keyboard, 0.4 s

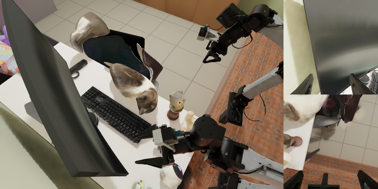R 316 555 576, -40 90 15, 35 1 94, 95. L -10 466 110, -99 5 -13, -13 -1 99, 64. Camera 852, 0 85 53, 100 0 0

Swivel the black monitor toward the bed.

L> z30
